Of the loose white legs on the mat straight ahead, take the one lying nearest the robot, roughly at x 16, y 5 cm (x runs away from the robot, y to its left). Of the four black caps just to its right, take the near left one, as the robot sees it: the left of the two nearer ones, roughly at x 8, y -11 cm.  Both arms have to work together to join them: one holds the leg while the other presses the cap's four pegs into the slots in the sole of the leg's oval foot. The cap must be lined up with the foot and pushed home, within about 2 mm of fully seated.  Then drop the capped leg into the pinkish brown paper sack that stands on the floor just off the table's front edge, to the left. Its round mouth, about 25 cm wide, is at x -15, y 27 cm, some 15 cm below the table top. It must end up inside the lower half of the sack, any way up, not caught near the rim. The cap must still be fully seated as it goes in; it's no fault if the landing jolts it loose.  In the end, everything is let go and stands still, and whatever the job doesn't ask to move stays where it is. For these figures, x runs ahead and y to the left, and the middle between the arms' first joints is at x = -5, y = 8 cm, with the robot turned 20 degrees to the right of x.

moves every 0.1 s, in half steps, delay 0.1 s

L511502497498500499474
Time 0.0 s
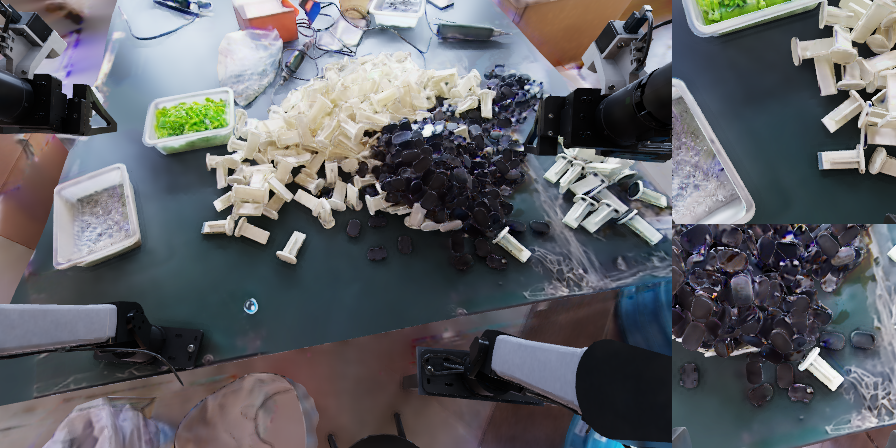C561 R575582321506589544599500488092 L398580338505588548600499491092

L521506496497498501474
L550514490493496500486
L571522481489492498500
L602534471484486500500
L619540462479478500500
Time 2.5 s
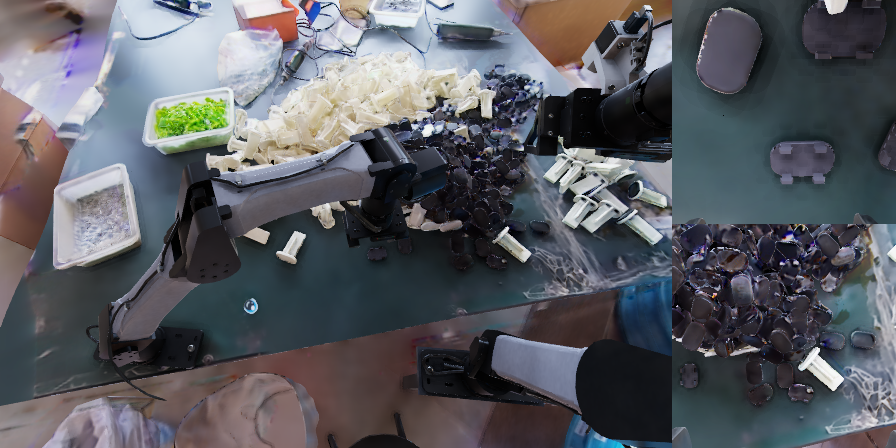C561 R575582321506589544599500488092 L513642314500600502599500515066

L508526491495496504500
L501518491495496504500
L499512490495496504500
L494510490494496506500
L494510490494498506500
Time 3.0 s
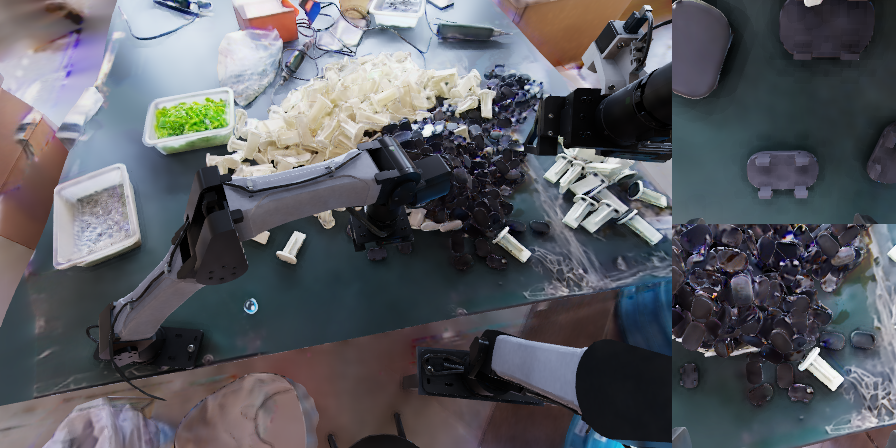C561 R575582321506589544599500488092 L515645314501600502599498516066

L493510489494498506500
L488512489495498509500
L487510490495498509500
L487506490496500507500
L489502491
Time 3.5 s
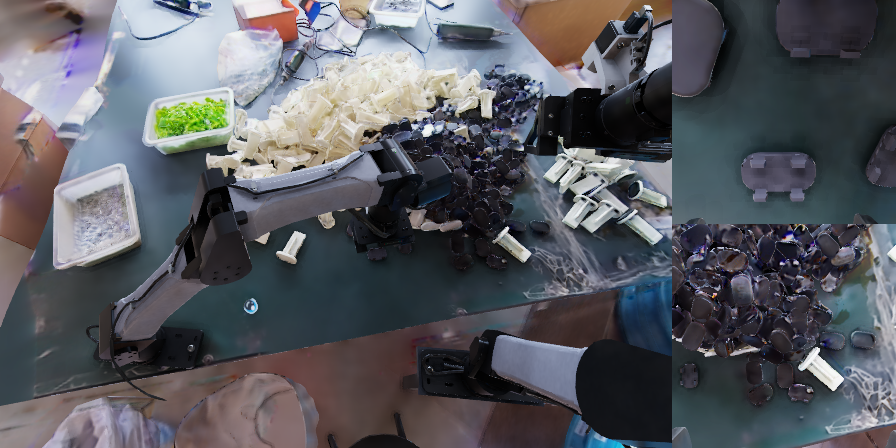C561 R575582321506589544599500488092 L516646314501600500598499518066

L491498495
L493498496
L494498499
L496498500
L496498500
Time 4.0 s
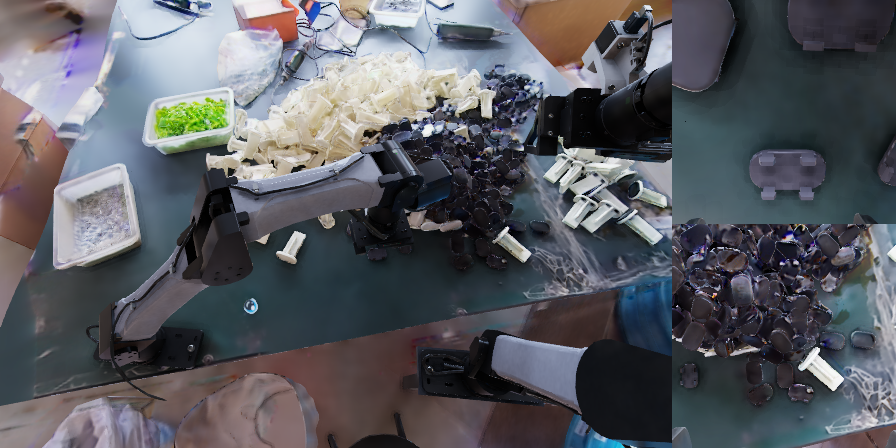C561 R575582321506589544599500488092 L515646313499600499598501517066

hold
L500496500
L503492502
L503490502
L503490502
L503490502
L503490502
L503490502
L503490502
L503492502
L507500504
L510508506
L512516507503502495500
L516524509503502495500
L516530509
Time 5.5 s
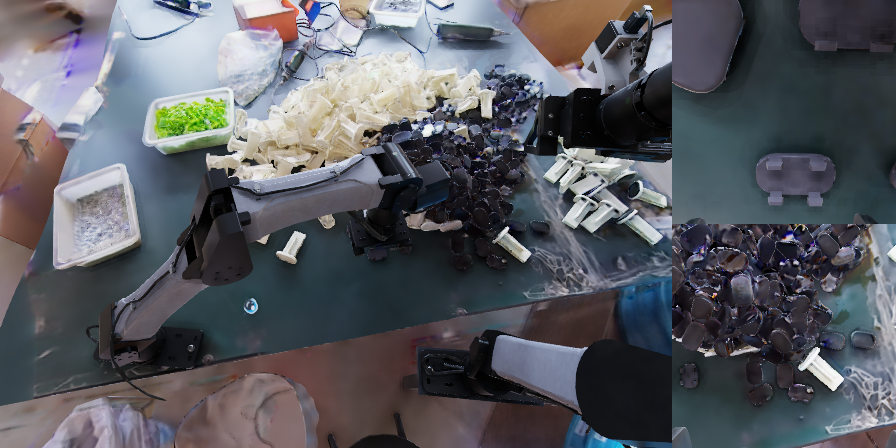C561 R575582321506589544599500488092 L514648312497600498598503517066

L517528510502502497500
L514526508
L511528509
L511532509
L511534509
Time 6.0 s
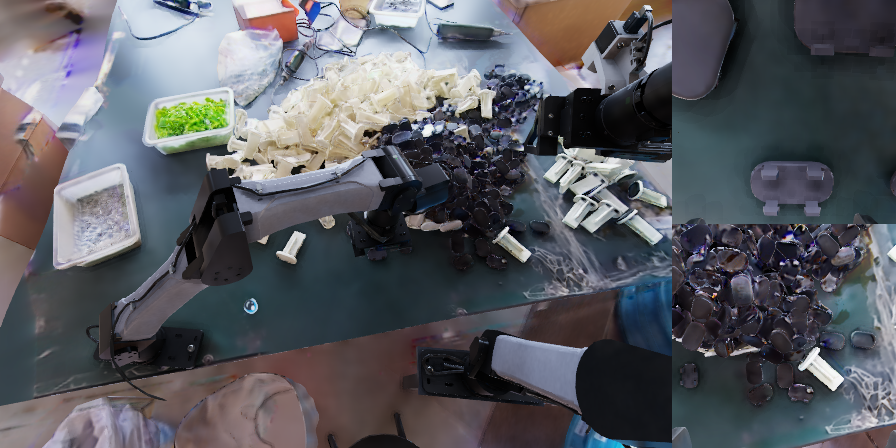C561 R575582321506589544599500488092 L515649313498600499598502517066

L509538508
L508540507
L506542506
L508540507
L506540506
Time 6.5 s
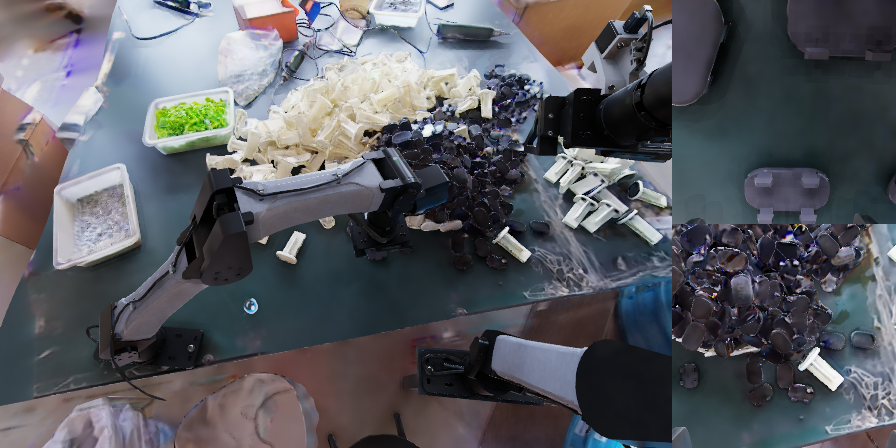C561 R575582321506589544599500488092 L515650313499600499598501517066

L506538506
L506534506
L508530507
L508528507
L506528506
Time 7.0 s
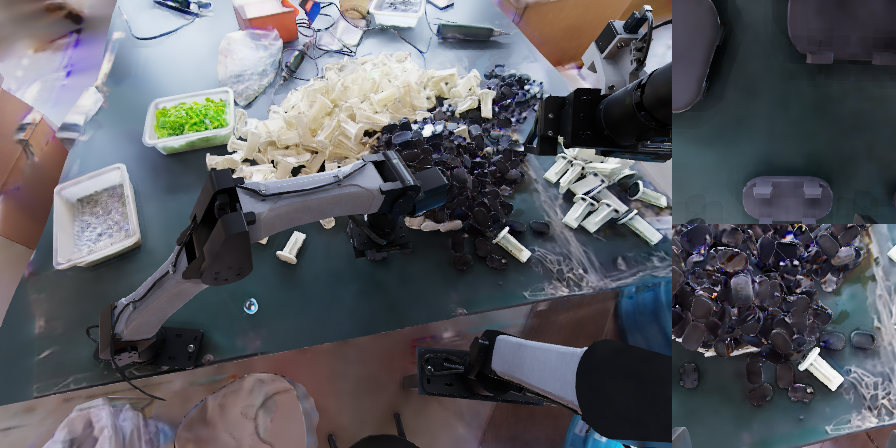C561 R575582321506589544599500488092 L515652313499600499598501517066

L506528506
L502528504
L499526502
L497520501
L497508501
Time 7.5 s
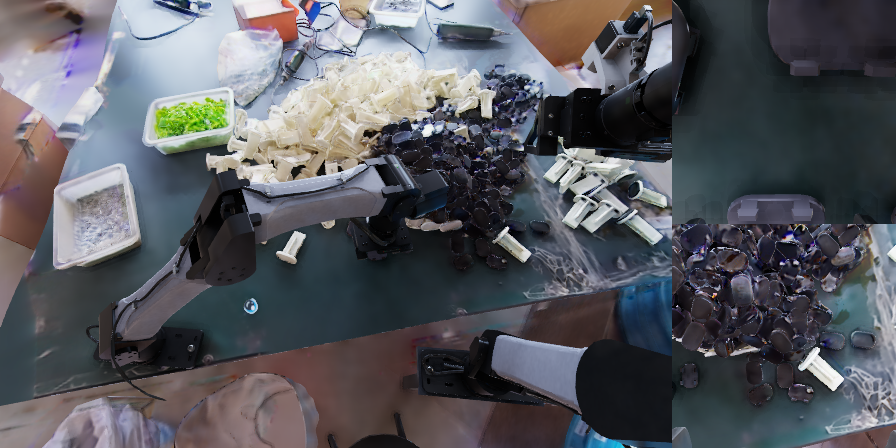C561 R575582321506589544599500488092 L516655313499600499599501517066

L499500502
hold
R500500500500500500495 L500498500500500500495
R500500500500500500495 L500498500500500500495
R500500500500500500490 L500498500502500501490
R500500500500500500490 L500498500502500501490
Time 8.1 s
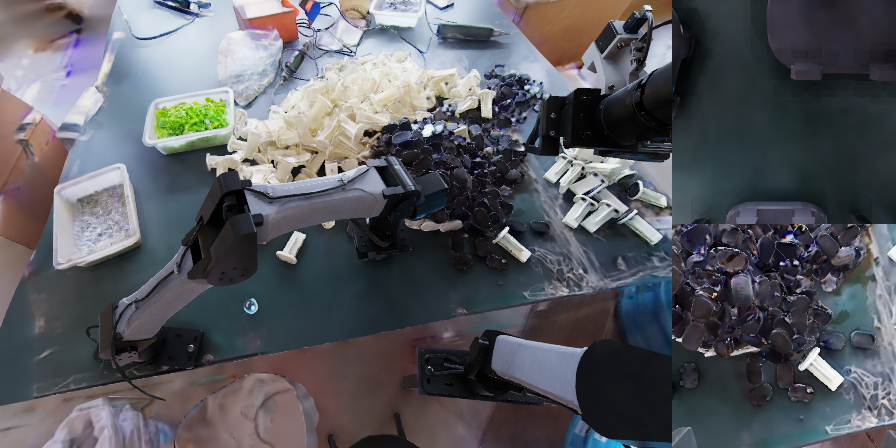C561 R575582321506589544599500488086 L516655313499600499599501516059

R500500500500500500490 L499498502500500500490
R500500500500500500490 L499498502500498500490
R500500500500500500490 L497488501502500501490
R500500500500500500490 L498478499503500499490
R500500500500500500490 L493448500507506495490
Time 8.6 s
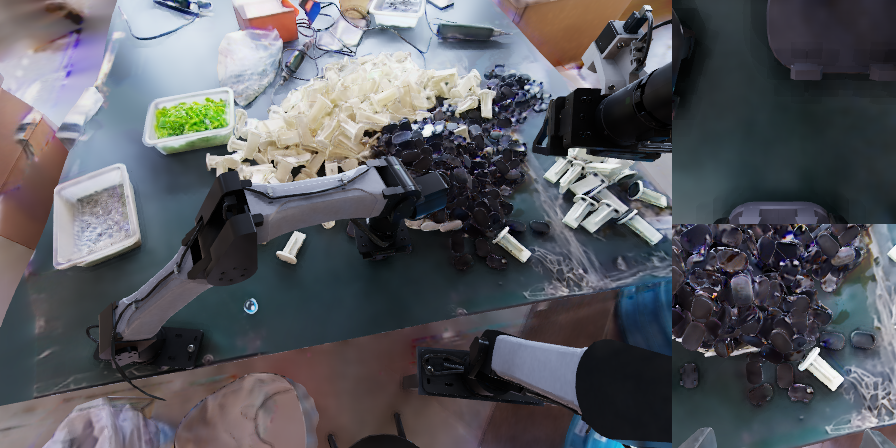C561 R575582321506589544599500488067 L516655313499600499599501516043

R500500500500500500490 L487418502513512489490
R500500500500500500490 L472380500529528473495
R500500500500500500490 L467342502544544456495
R500500500500500500490 L476328505557556438495
R500500500500500500493 L500332516565564424505
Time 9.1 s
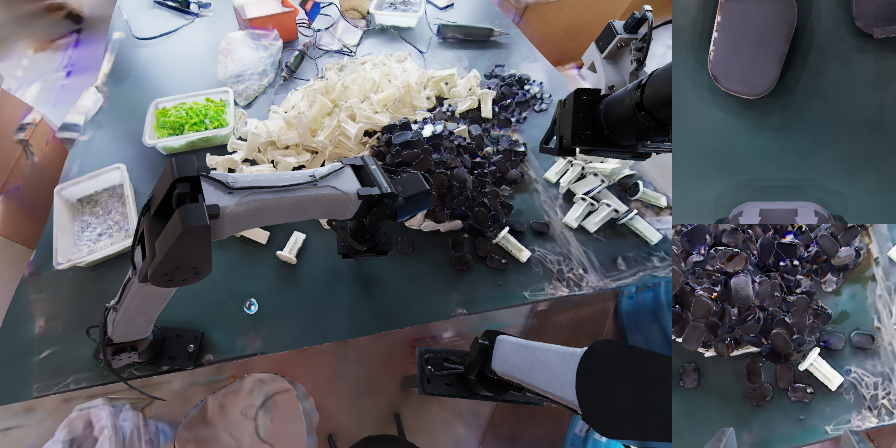C561 R575582321506589544599500488048 L506646311503600506600497503042

R490504497499498506500 L507362520566566425500
R478508494498498511500 L506384522567566428500
R446518485497492529500 L510388522568566426500
R417528475495490545500 L511380520570568423500
R374536462492484569500 L513370521568568419500
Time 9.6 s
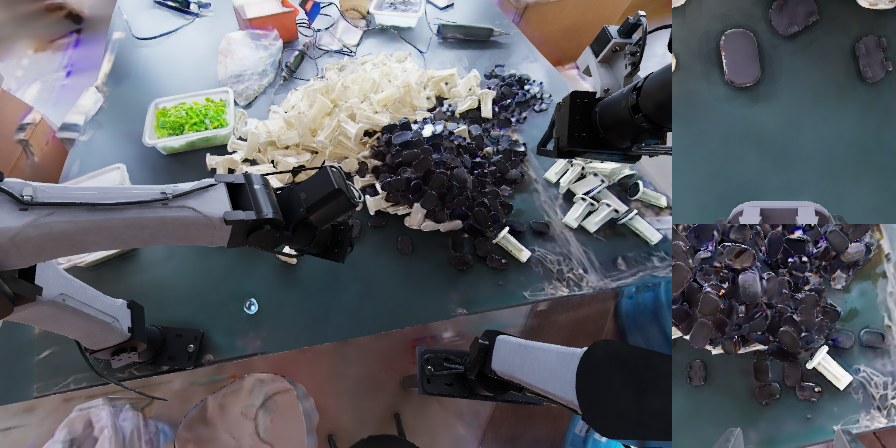C561 R573584321500590543599505489043 L496631309542587526586470459042

R339536451493480588500 L513366517569570417500
R315536449491476603500 L513366510569572417500
R308530452490476610500 L509366501571576416500
R309520463492476613500 L506364494571578416500
R312508477496478615500 L503360488575580414500
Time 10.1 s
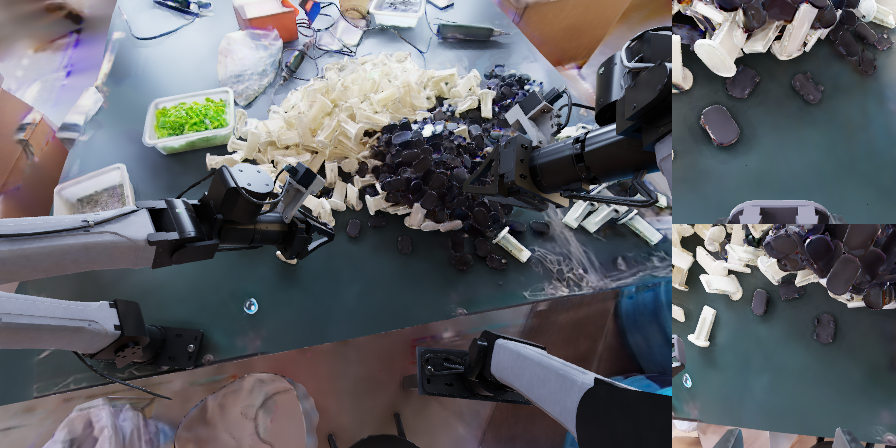C561 R545597312450581531584553496043 L489623313578558525552463423042

R315498488499480615500 L500360479576578417500
R317486496500482616500 L495362472576576419500
R330474506503482610500 L496378467569568429500
R340460516504484606500 L492398465563562439500
R357446524509486593500 L491414463551548451500
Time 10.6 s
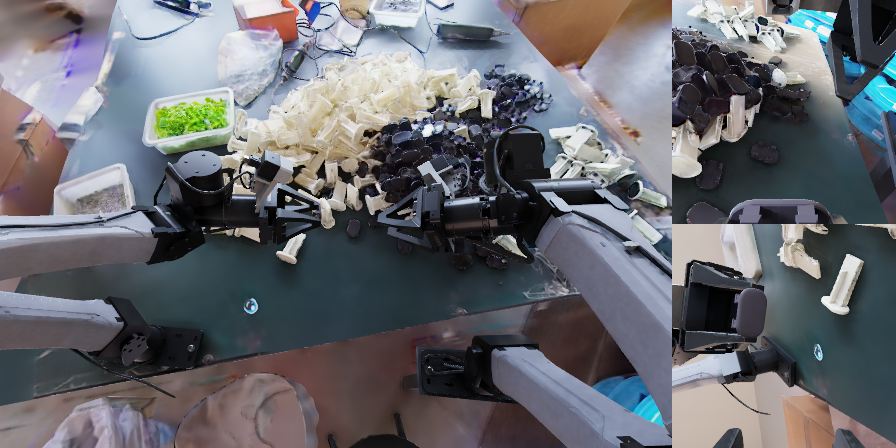C561 R513608307411541518541591493043 L487612315598520505510477403042

R358448518509484584500 L490424464544538460500
R371452504507482571500 L491436467533526471500
R387452495506484561500 L492448474526518478500
R412446488510488550500 L491460479521512484500
R440442488512492539500 L491466483517510487500
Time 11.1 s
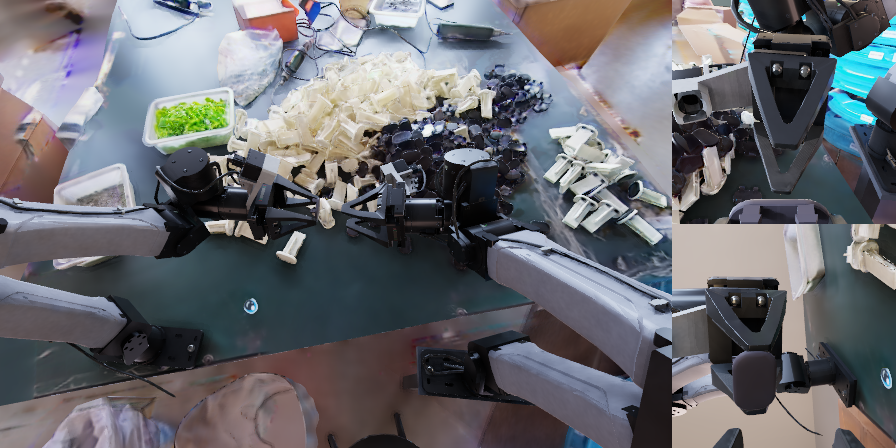C561 R497610311402517514516598492043 L487606312599506491492491401042

R468440495515498530500 L491470488514508487500
R492444507516504521500 L492474491512506491500
R498460508514506512500 L495480493508502493500
R500478507508506507500 L499486495505502496500
R500488507507506504500 L498488496
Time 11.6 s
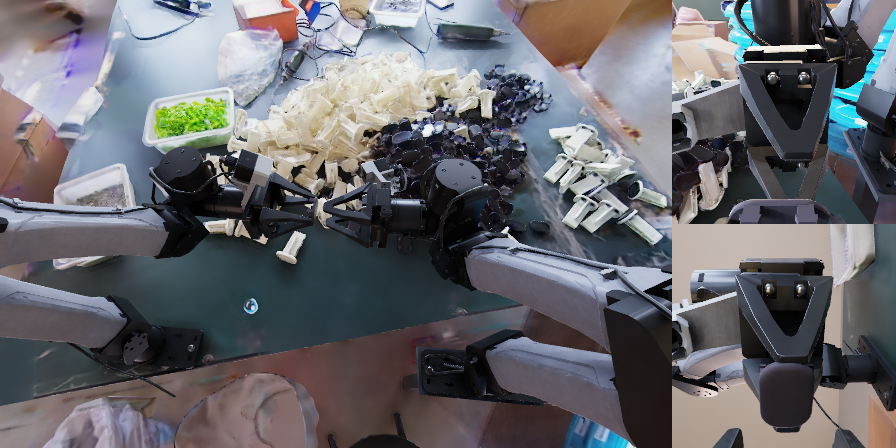C561 R491604309401503510503600495043 L486603311599502488488497401042

R501490505505504503500 L498490499
R501494505505504503500 L500494500
R501496503
hold
hold
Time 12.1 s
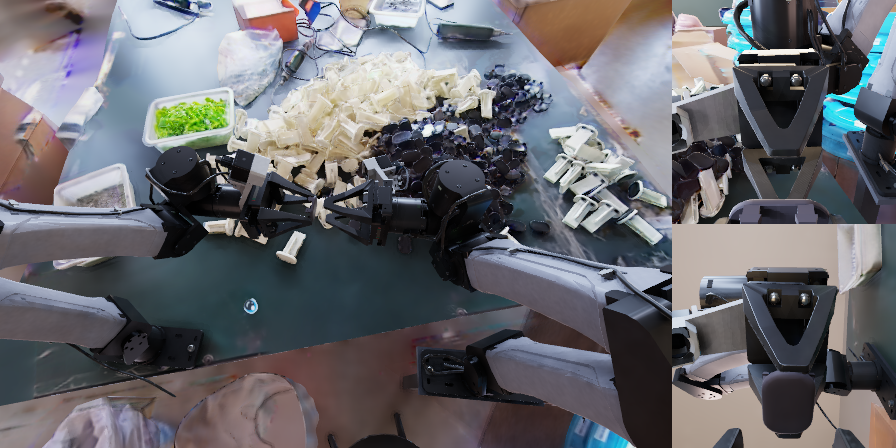C561 R491602310401501512501600498043 L486602311599501487487499401042

hold
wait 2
R496502500
R492500502502500501500
R485500503
R480498502
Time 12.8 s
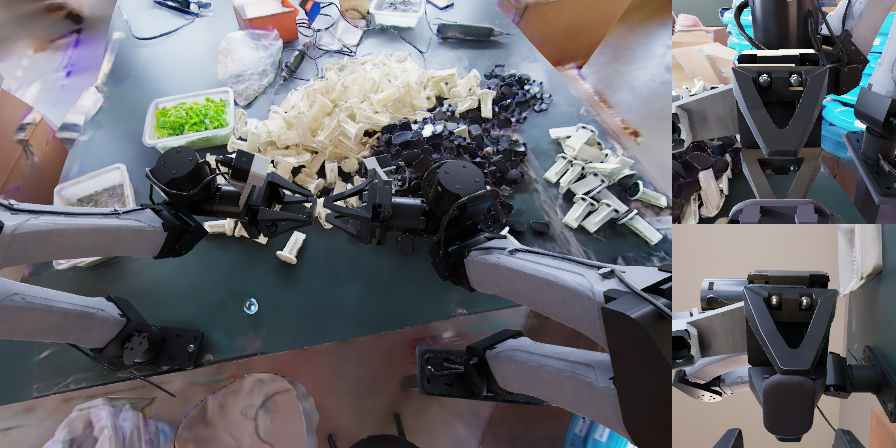C561 R490602310401501512501600498043 L486602311599501487487499401042

R482494503502500504500
R481490505
R482490508
R485488505
R487486506
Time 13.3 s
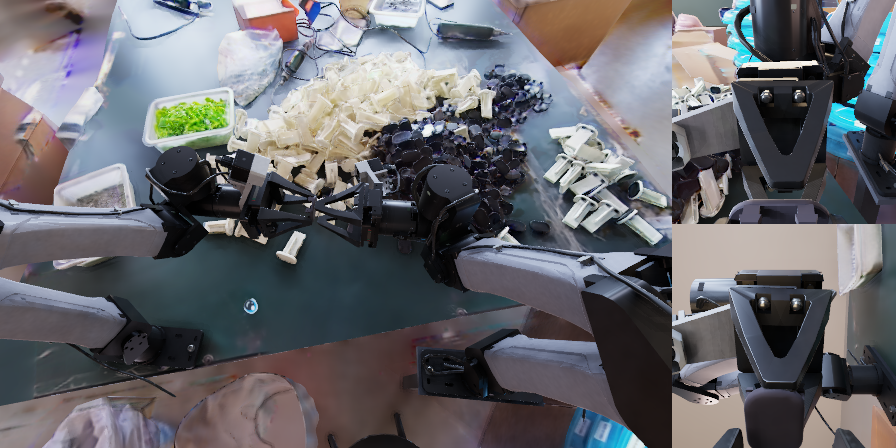C561 R487604310401501512500600497043 L486602311599501487487499401042

R489484507
R490484506
R493484508
R493484508
R494484506
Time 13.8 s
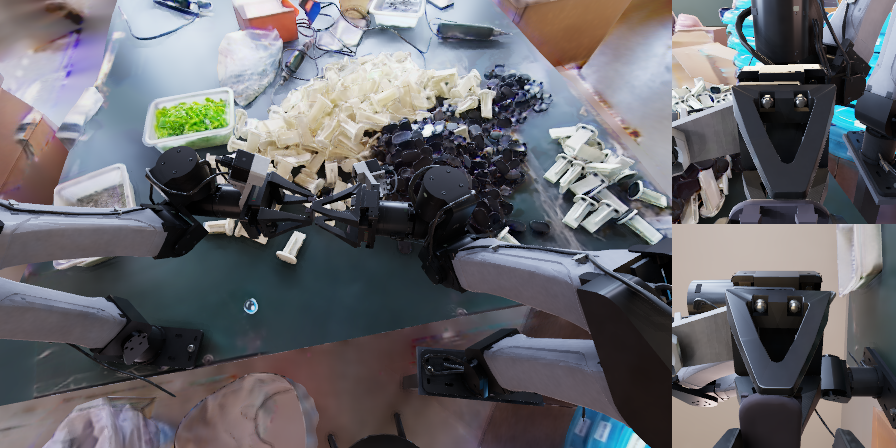C561 R486604310401501513500600497043 L486602311599501487487499401042

R494482506
R494482506
R497486505
R498494503
hold
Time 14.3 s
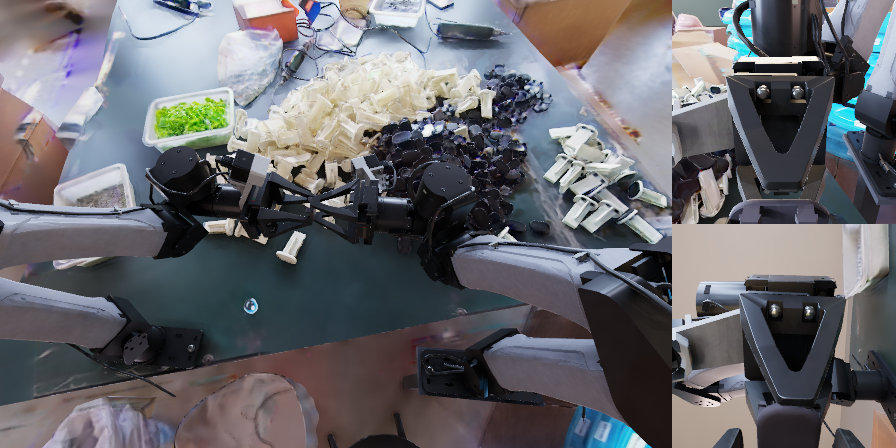C561 R486602311401499512499600499043 L486602311599501487487499401042

hold
hold
hold
R500498500500500500492
R500498500500500500492
R500500500500500500484
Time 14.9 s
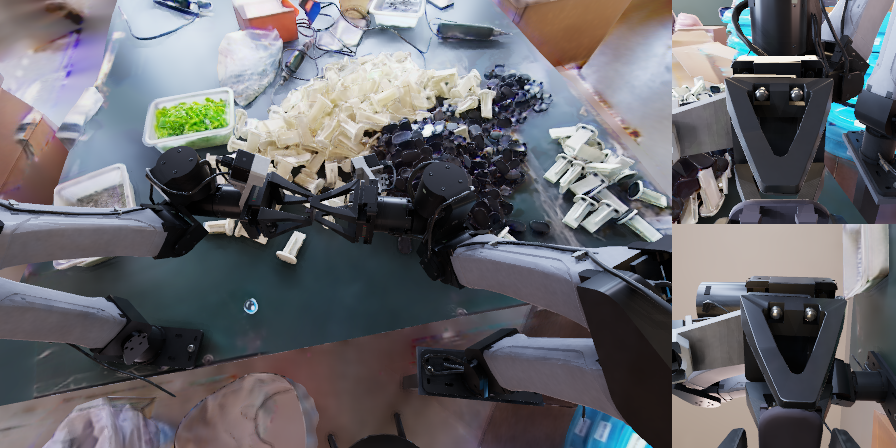C561 R486602311401499512499600499038 L486602311599501487487498401042

R501500498500500500484
R501500498500500500484
R501498498500500500484
R501498498500500500492
R501498498500500500492
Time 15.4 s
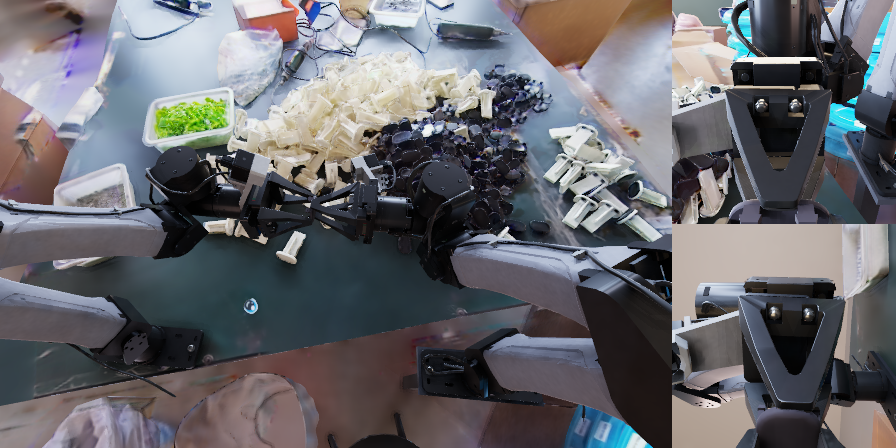C561 R486602311401500512499600499026 L486602311599501487487499401042

R501498498500500500492
hold
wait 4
L500500500500500500518
L500500500500500500518
L500500500500500500511
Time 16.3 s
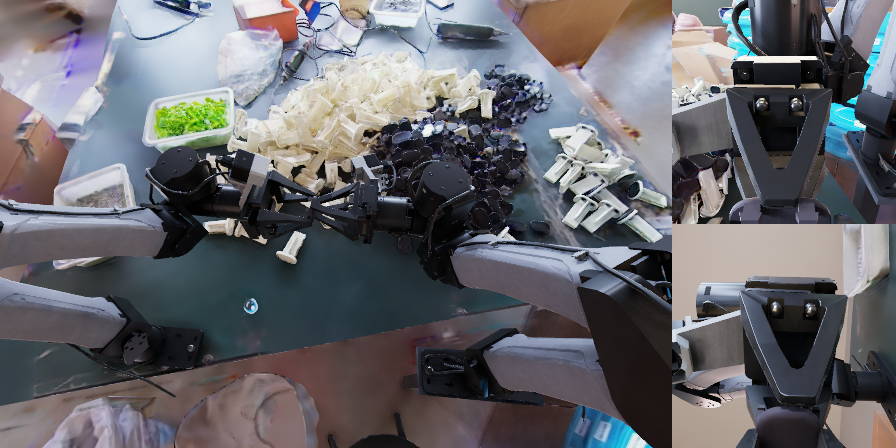C561 R486602311401499512499600500026 L486602311599501487487499401054

R500506500
R500508500
R500506500
R510508499 L490500501
R522508499 L480502502499498502500
R552512491497506494490 L455510506494488510500
R580518481494514490490 L434520506490480522500
R596536465486536476490 L427540499480468539500
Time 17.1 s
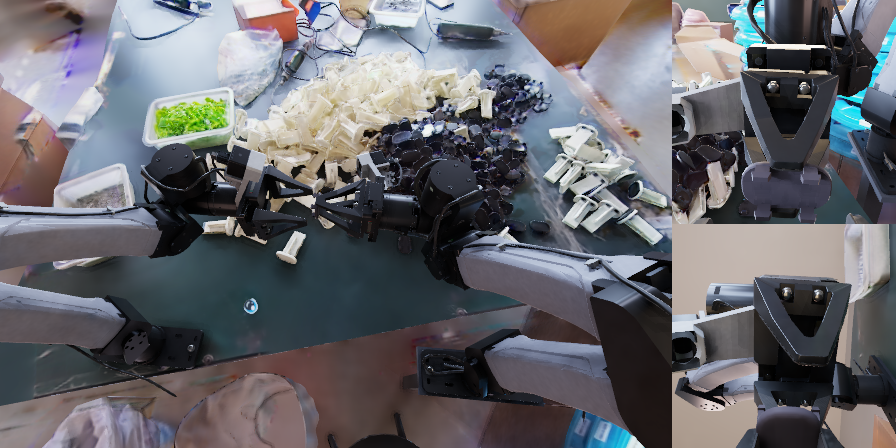C561 R490600312401499517499600500026 L483601313600502491491497400059

R593558454477554464490 L434566499469456554500
R571578458468566456490 L447596500458446568500
R556604479456576452490 L454614508452438576500
R539626497449572452490 L460612509452436579500
R536628509449570452490 L460604514457434579500
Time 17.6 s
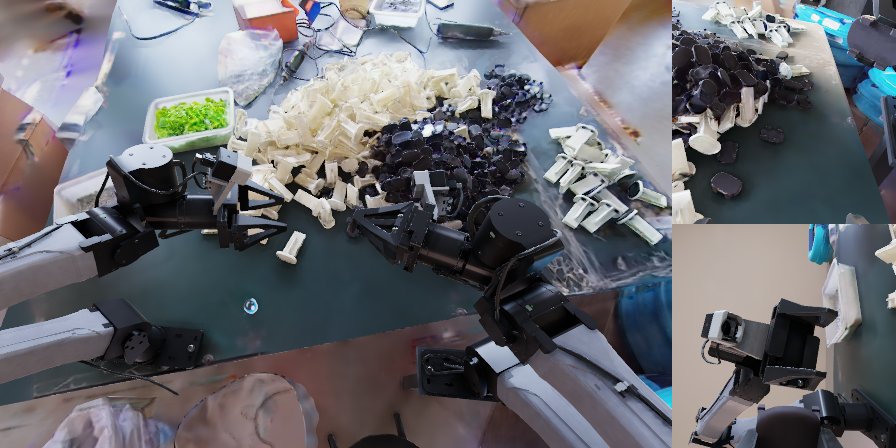C561 R502597301412510545511599499026 L473607312594531514520482404059

R542594520465562461490 L458596513459430578500
R540554523479552472490 L456588516460428576500
R535520527491538483490 L456590516462426577500
R527502525498526492490 L455590518462424577500
R518494517499516497490 L454586515468426572500
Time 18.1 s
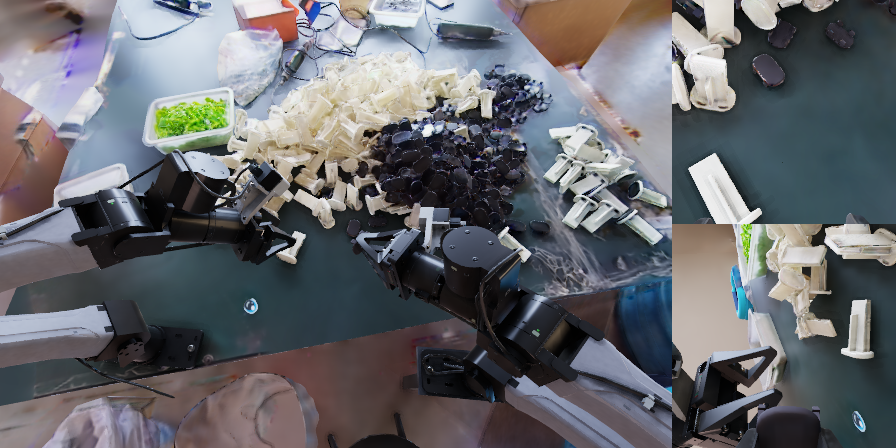C561 R506612301432538563527593474026 L471624311556578527564480426059

R508494509501508498490 L455582513471430566500
R505490507 L457578507479440557500
R501490505 L463572504482450547500
R501494503 L468556503490466533500
L475540504497476521500
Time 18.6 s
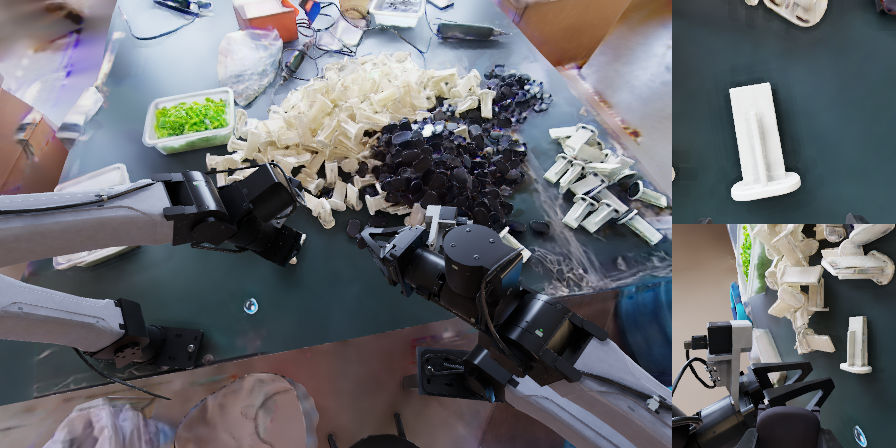C561 R507611302434538565527593474026 L468639312518595524588496453059

L482520503500486512500
L486512504502492508500
L487510502502496508500
L487510502502496508500
L487510502502498508500
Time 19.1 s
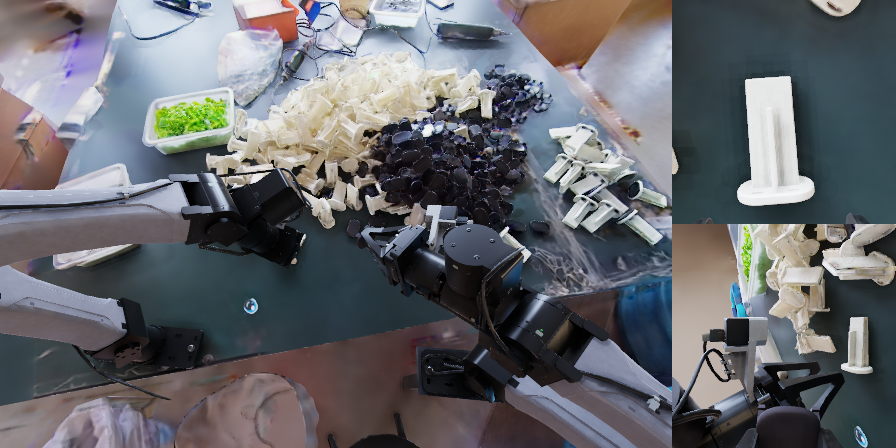C561 R507611302434538565527593474026 L467640312515596525590497457059

L488510500502498508500
L488510500500498507500
L489508498500498507500
L492506498
L495504497
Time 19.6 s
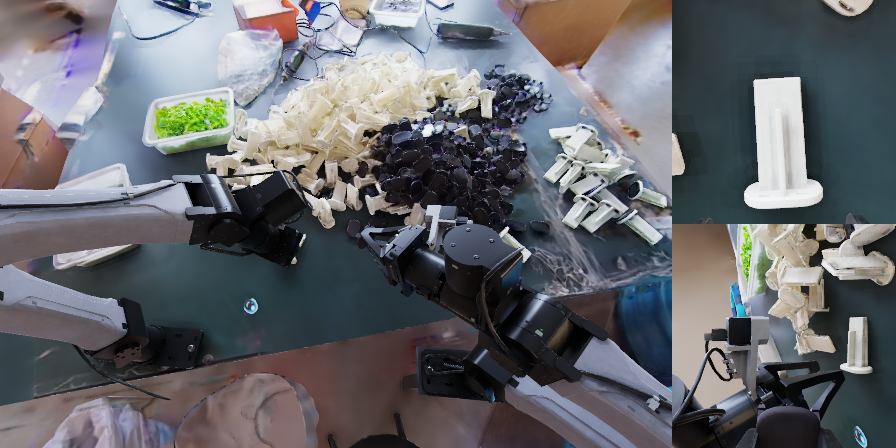C561 R507611302434538565527593474026 L466641313513596526591500458059

L497502498
hold
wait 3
L505510507
L509518517500498500500
L514528524499496497500
